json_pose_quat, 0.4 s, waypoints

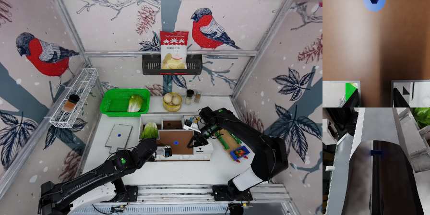R 193 -73 205, -37 74 -57, 76 -11 -64, 16. L 205 110 207, 72 -35 -60, -65 -3 -76, 46. Camera -113 78 878, 65 -1 -76, -1 -100 0
{"right": {"position": [0.193, -0.073, 0.205], "rotation": [0.463, -0.742, -0.483, -0.053], "gripper": 0.016}, "left": {"position": [0.205, 0.110, 0.207], "rotation": [0.172, -0.587, 0.674, -0.413], "gripper": 0.046}}

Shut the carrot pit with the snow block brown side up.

{"right": {"rotation": [0.466, -0.739, -0.484, -0.053], "gripper": 0.043}, "left": {"position": [0.205, 0.110, 0.208], "rotation": [0.173, -0.588, 0.674, -0.413], "gripper": 0.000}}
